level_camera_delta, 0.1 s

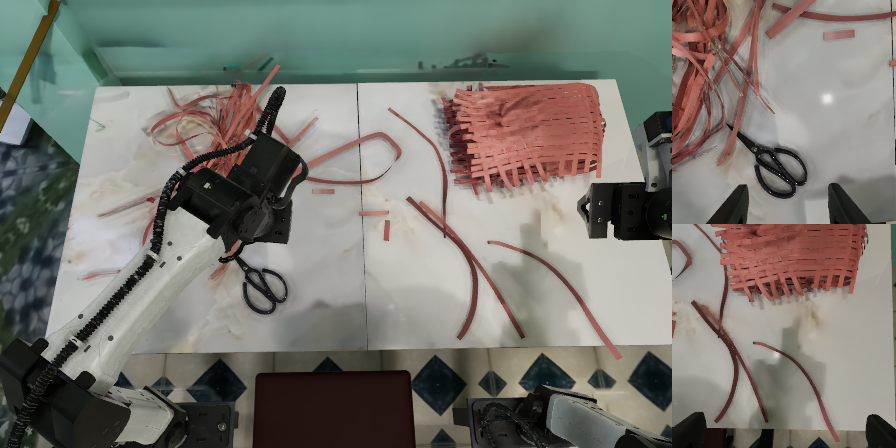R 381 572 251, 1 88 48, 100 -2 2, 94. L -115 702 281, 1 94 33, 100 2 -9, 48. Camera 888, 0 93 36, 100 0 0

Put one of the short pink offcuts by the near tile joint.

L541514516502497499499
